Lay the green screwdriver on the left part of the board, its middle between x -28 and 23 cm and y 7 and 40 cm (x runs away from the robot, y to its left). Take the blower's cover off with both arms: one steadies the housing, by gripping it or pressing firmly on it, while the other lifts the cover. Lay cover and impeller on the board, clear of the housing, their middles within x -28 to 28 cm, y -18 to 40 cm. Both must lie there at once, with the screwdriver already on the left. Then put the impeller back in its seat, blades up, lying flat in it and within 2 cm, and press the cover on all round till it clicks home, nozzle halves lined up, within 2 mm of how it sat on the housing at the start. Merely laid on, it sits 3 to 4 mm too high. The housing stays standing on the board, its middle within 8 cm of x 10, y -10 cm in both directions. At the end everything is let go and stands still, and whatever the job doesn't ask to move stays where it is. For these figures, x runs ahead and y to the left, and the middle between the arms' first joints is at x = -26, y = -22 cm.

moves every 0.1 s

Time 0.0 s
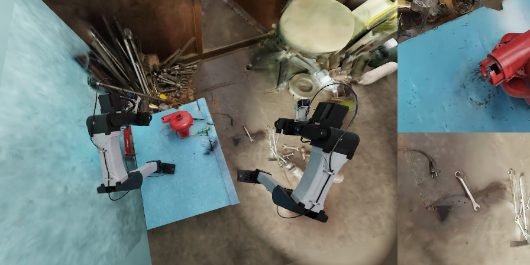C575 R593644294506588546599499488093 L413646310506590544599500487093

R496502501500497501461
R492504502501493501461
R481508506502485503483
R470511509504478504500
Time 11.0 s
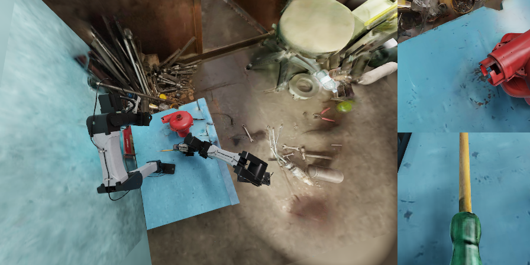C575 R450703270423564498498501600023 L413646310506590544599500487093

R435508510500514502490
R441512510501512503490
R464521511501509502490
R481527511501507502490
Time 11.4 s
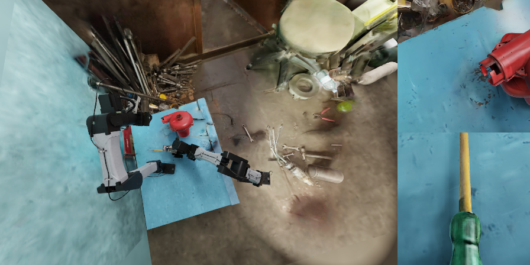C575 R434712270423564504506502600023 L413646310506590544599500487093

R492525511501505502490
R495520509502504502490
R498520507501503501490
R500522506
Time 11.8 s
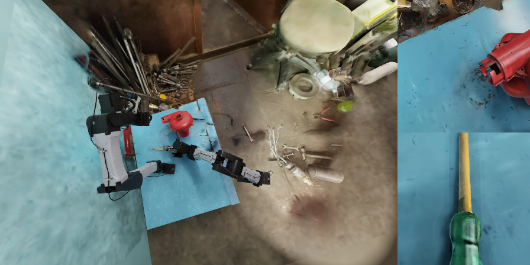C575 R431718272421561506509501600023 L413646310506590544599500487093

R502524504
R505529503500501497490
R507529502500501496490
R508529502499501495490
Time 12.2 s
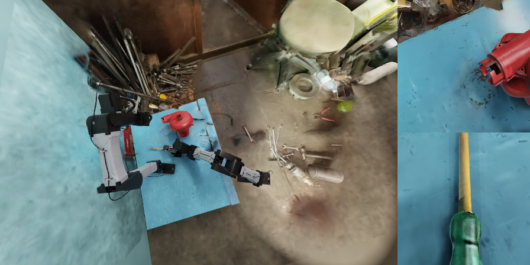C575 R429718272418557507509500600023 L413646310506590544599500487093

R510529502499502494490
R510529501499502493490
R510529501499501493490
R510528501499501493490
R510528501499501493490
R510528501499501493490
R505514501499502493514 L500500500500500500470
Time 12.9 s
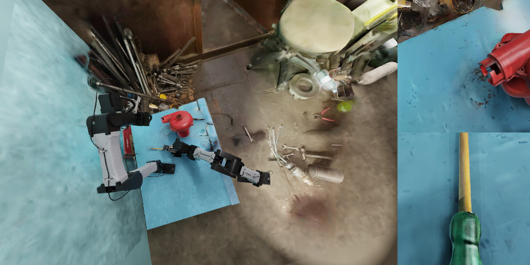C575 R429718272418557507509500600024 L413646310506590544599500487085

R500500501499502493513 L500500500500500500470
R500500501500501495511 L500500500500500500486
hold
R503483499501500500500
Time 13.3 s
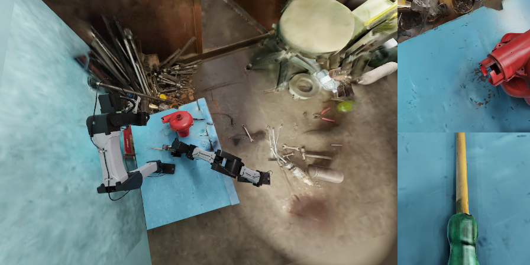C575 R429718273421561507510501600035 L413646310506590544599500487063

R506463499502500501500
R517447498
R525431499502500503500
R540435499502500505500
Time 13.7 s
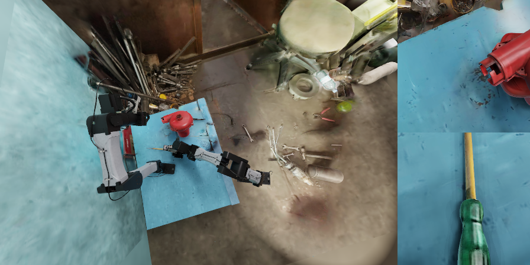C575 R436708270423564506510502600035 L413646310506590544599500487063

R553449499502499505500
R566469499501498504500
R570478501500498504500
R570477499501497504500
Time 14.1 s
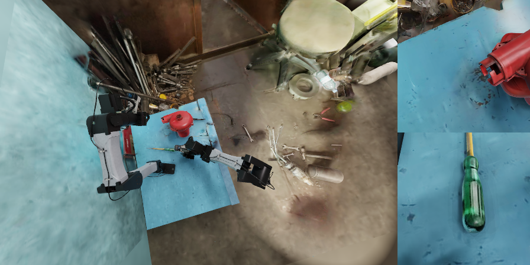C575 R458701268423563505510505599035 L413646310506590544599500487063

R568472497501496506500
R567469495502495507500
R567471494502494507500
R568475496501494506500
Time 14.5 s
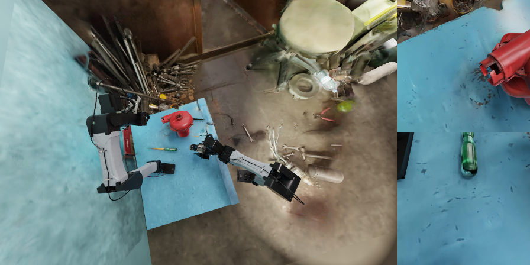C575 R481694267420560503509506599035 L413646310506590544599500487063

R568478498501494506500
R563480513502493506500
R556482525502491507500
R540485542503490508500 L509501500499499500500
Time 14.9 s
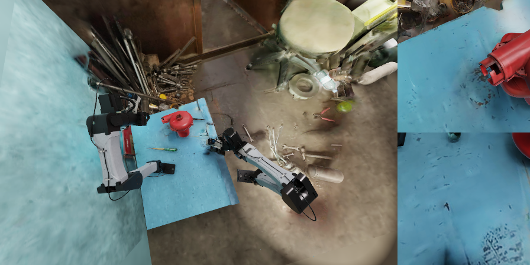C575 R504691274420560501511513599035 L413646310506590544599500487063

R523482554506489510500 L518502501499497500500
R510482564508488511500 L535504501497494500500
R508486565507489510500 L545506502496491500500
R507488568507490510500 L553507503496487500500
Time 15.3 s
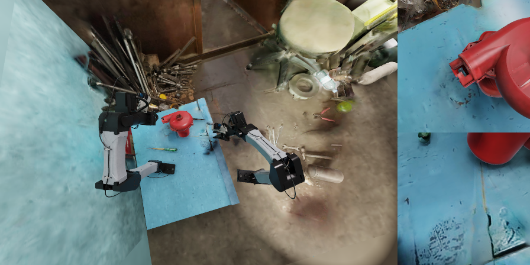C575 R509690295417556495505516599035 L427649310506592539599499486063

R508488569507492509500 L554506503496483501500
R508489571507493509500 L555502505498481501500
R509490571507493509500 L554499507500480501500
R504491566508494508500 L546504508499481500500
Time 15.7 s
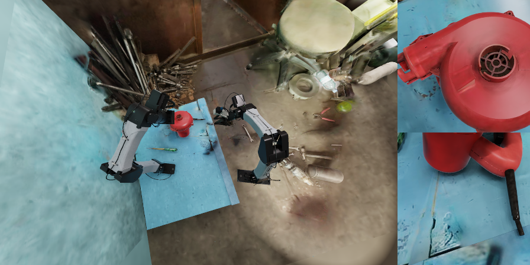C575 R511690319415552490499517599035 L448652310500595532600501495063

R500492561508495508500 L539509509498482500500
R486492538507496506500 L521515510497486499500
R476493519505497505500 L510519510496491499500
R477494505502499504500 L502516508497494499500
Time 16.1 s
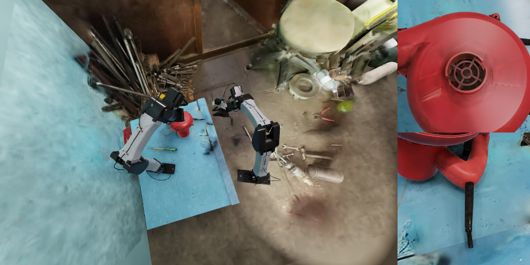C575 R508690331414549491496511599035 L455658313496596527600502507063

R476494501500499503500 L501516505496497499500
R486496499498500502500 L500512504496498499500
R496497501 L500507502
R500498503 L501504501
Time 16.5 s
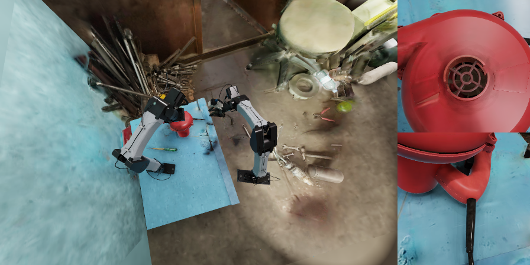C575 R503689330413549490495511599035 L455661314496597524600502508063

R500498503 L501503501
R501498503 L500503501
R501498503 L500503501
R501498503 L500502501
R500498503 L500502501
R500498503 L500502501
R501498503 L500502501
R500498502 L500502502
R500498503 L500502501
R500498502 L500502501
R500498502
R501498502
R501498502
R500498502
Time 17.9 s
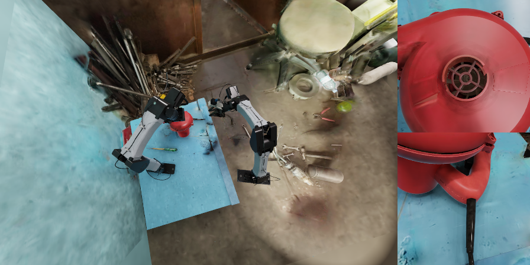C575 R503689330413549490495511599035 L456661314497597524600501508063

R500498502
R501498502
R501498502
R500498502
R501498502
R501498502
R500498502
R501498502
R493504502 L500508505500501500500
R486511501500501501500 L499517510500502500500
R473524497498503500500 L498525513499503500500
R465539491494504499500 L498529513499505500500
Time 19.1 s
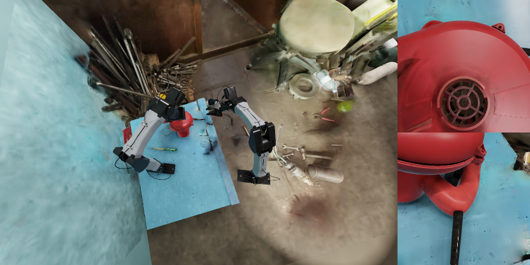C575 R497691333411546495495503600035 L455667318498597525600500509063

R464544489491505497500 L498529510499505500500
R468545490489506496500 L499528506498505501500
R475542494490506495500 L499521503498504501500
R480538496491505495500 L500515502499503501500
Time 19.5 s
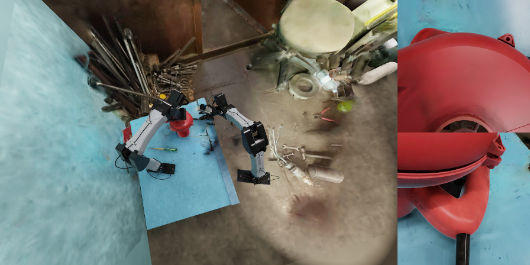C575 R484701330411546495498506600035 L455677321498597524600500507063

R483535497493504496500 L500508501
R483533498495503497500 L500503500
R487527498496503497500
R490523498496502497500
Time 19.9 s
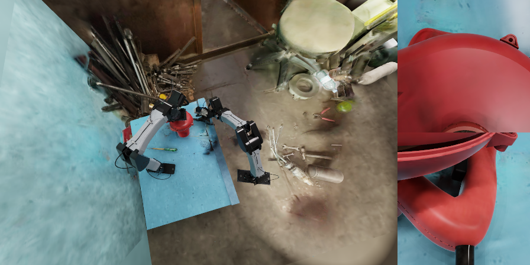C575 R478709329412547495499510600035 L455678321498597524600500507063

R495514500498502498500
R498509502
R500505502
R500505501
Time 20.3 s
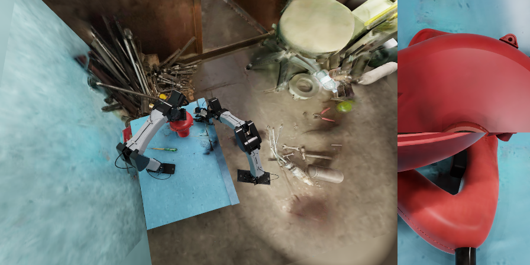C575 R478711329412548495500511599035 L455678321498597524600500505063

R500505501
R501506501
R500505501
R500505501
R500505501
R500505501
R500505501
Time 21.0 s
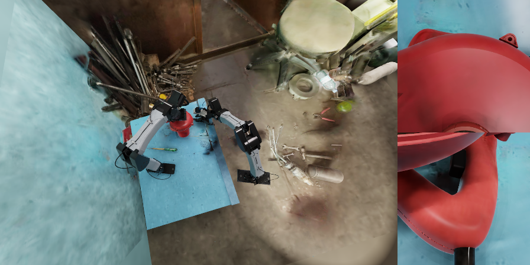C575 R478711329412548495501511599035 L455678321498597524600501505063

R500505501
R500504500
R500502500
hold
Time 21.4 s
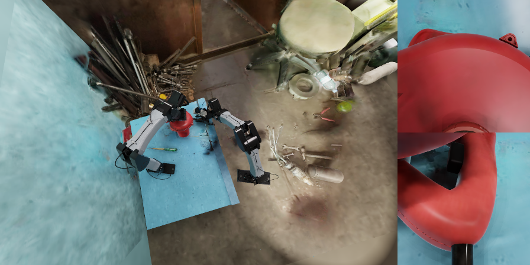C575 R478712329413549496501511599035 L455678321498597524600501505063

hold
R500500500500500500465 L500500500500500500460
R500500500500500500465 L500500500500500500460
R502504500500500500489 L501500500500500499460
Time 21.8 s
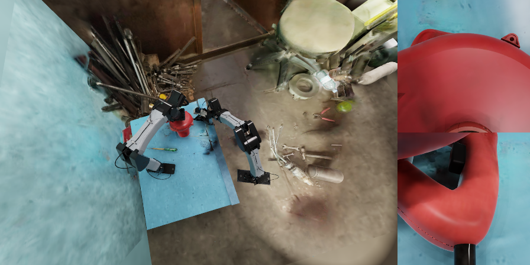C575 R478712329413548495501511599012 L454678321498597524600501505041

R504508500500501500489 L502500500500500499460
R504507500500501500489 L503485506502500498460
R504507500 L505470512504500497490
R504507500 L505460515505500497490
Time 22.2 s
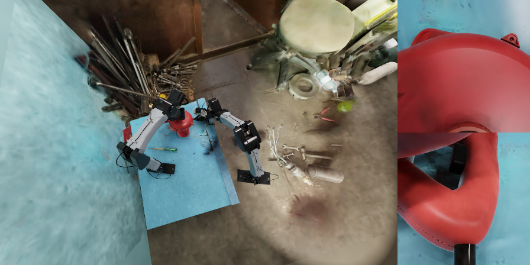C575 R478712329412547495500510599012 L455675322498597523600501505041

R504507500 L504455516506500497490
R504507500 L502456513510500498490
R504507500 L501461510514500500490
R504507500 L485464504518501502490
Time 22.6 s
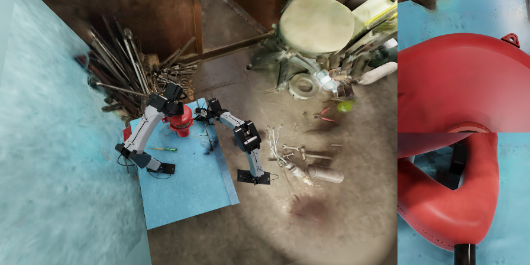C575 R478712329412547496500510599012 L455665326500595530600498505041

R504507499 L469461499522501503490
R504507500 L447470489519503504490
R504507500 L430483485514503505490
R504507500 L423494484509504505490
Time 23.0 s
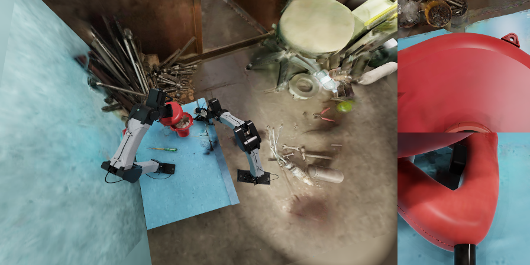C575 R478712329412547496500510599012 L438659324499588547600498506041

R504507500 L429498484507507504490
R502503500 L435497485507510503490
R500500500 L439496485508512502490
L442496485508513502490
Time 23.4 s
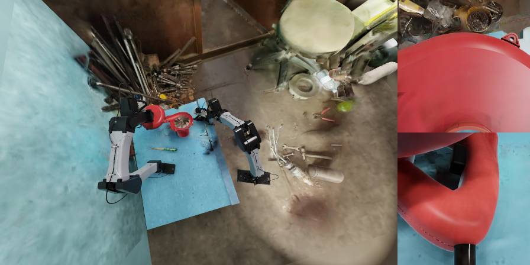C575 R478712329412547496500510599012 L411661319496586551600500508041

L444496485509515501490
L447499487510516501490
L449502489511517501490
L468522494509517501490
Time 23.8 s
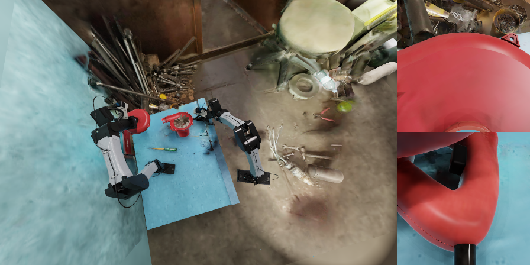C575 R478712329412547496500510599012 L387664313497582557600500506041

L484541499507516501490
L502559501503514499490
L507563500502511498490
L508563501502508498490
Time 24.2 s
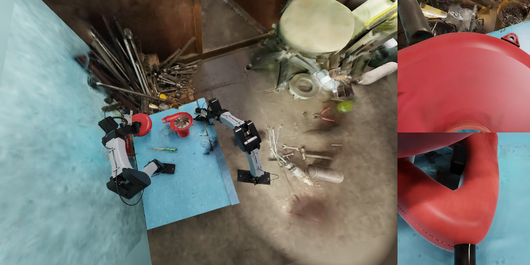C575 R478712329412547496500510599012 L384684313502580561600501495041

R500498501 L508562500501506498490
L508555500500505498490
R500498501 L507548499500504497490
L505536501501503498490
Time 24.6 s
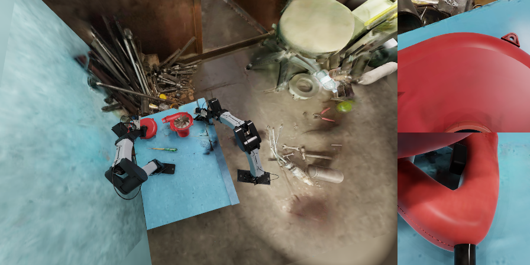C575 R478712329412547495500510599012 L384704312503580560600501493041

L505529501501503498490
R500498501 L505521501501503498490
L505518502501502498490
L504515502502502498490
